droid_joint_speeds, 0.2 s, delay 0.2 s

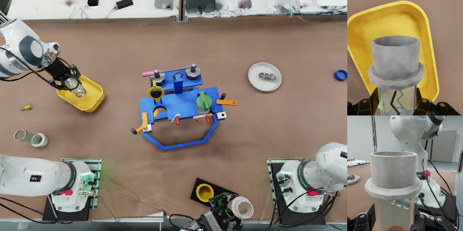R joints 151 53 -45 -96 7 58 151, -102 -197 174, 48 -86 -17, -87 -49 0, 54. L joints -4 2 11 -139 -14 130 -28, 431 541 129, -17 -17 -97, 68 -73 1, 53. Camera -14 30 934, 33 2 -94, 0 -100 -2

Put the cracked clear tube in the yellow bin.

[0.00, 0.00, 0.00, 0.00, 0.00, 0.00, 0.00, 0.84, 0.01, -0.01, -0.01, 0.00, 0.00, 0.00, 0.00, 0.84]
